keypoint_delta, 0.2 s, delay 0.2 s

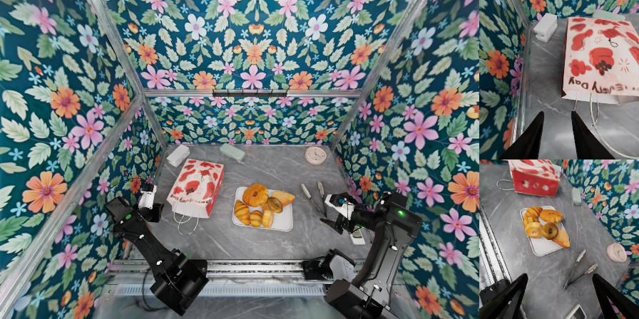R 335 635 276, -53 64 55, 51 -28 81, 91. L -352 719 329, 4 71 71, 100 2 -8, 39. Camera 903, 0 78 63, 100 0 0

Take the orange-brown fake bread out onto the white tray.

R500500500498501496503498504 L505506497519498495510507498
